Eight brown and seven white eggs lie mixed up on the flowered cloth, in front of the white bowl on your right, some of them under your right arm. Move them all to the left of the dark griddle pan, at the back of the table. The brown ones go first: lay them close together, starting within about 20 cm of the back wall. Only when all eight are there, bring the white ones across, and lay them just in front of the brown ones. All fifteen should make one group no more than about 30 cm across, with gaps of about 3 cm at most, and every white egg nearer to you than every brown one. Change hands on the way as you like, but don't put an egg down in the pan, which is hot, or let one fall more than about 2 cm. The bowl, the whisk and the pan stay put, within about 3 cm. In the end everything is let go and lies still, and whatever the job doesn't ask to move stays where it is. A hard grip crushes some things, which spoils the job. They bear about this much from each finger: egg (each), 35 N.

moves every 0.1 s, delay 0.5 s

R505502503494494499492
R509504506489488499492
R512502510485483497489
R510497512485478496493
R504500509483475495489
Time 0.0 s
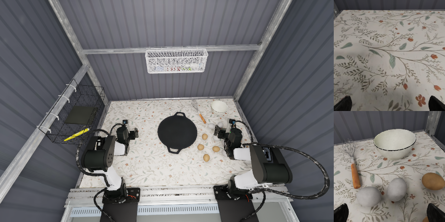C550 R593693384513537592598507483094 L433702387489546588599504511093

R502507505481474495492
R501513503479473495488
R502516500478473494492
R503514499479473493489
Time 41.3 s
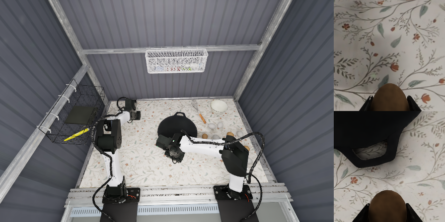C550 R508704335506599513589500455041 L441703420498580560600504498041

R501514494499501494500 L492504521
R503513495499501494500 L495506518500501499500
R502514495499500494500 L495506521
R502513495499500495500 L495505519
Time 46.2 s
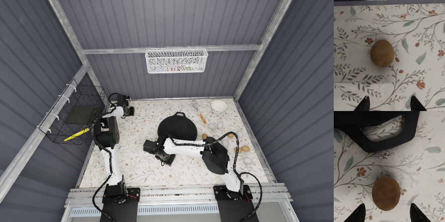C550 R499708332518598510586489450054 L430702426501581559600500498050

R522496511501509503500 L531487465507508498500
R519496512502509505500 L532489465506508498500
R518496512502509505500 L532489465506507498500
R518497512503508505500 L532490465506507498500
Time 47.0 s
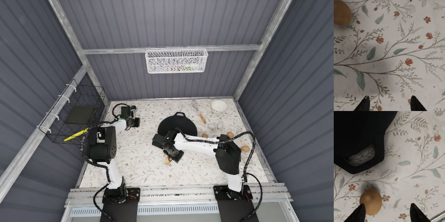C550 R510702335517598508578491438054 L445701403511578561599498486050

R517498513503508505500 L529495462504506496500
R517498513503508505500 L528497461503505496500
R518499513503508504500 L528498460503505496500
R518499513503508504500 L527498461503505496500
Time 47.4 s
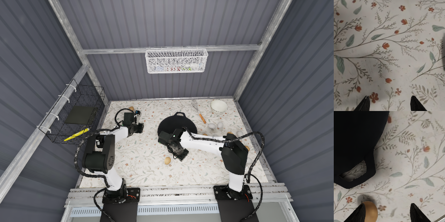C550 R518702338516598508573494432054 L455700390517576563597497477050

R518499512503508504500 L525499461502504497500
R518499512503508504500 L524499461502503497500
R519499512504508504500 L523500461502503498500
R519499513504508504500 L522502460502502498500
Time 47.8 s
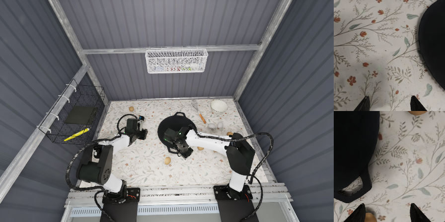C550 R525702341515599508567496426054 L463699378523574563595496470050

R519499513504508504500 L520503461502502498500
R518499513504508504500 L519504461501502498500
R519499513504508504500 L518504462501501498500
R519500512504508504500 L518504462501501498500
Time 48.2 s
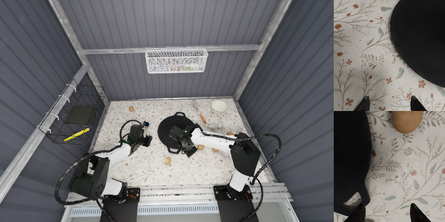C550 R531703343514599508562497421054 L471698368530572563593494463050

R519500513504508504500 L517506461500501498500
R518500513504507503500 L515508461500500498500
R518500513504507503500 L514509462499500499500
R518500512504507503500 L512510463499499500500
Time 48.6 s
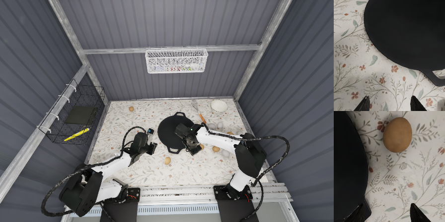C550 R538703347513599508554500416054 L481697354537569561589492455050

R513499509503505503500 L503509475499497501500
R510499509503504503500 L499510478499496501500
R508499508503503503500 L497511481499496501500
R509499508503503503500 L499511479499497502500
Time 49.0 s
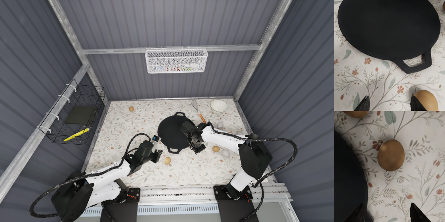C550 R545703350513599509546502411054 L490696341545566560585490448050

R508499506503502502500 L498511482500498502500
R505499506503501502500 L496510486500497502500
R504499505503500502500 L494510489500496502500
R504499505503500502500 L494509490500496502500
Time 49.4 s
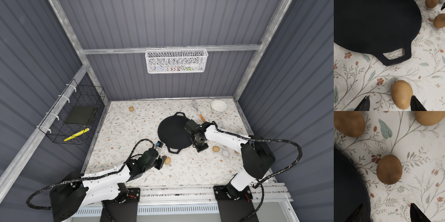C550 R550704352512599509540503409054 L496695333548565559583488445050

R505499505503499502500 L494510490500497502500
R504499505502499502500 L493510491500497503500
R504499505 L493511491500497503500
R503499505 L492511493500497503500
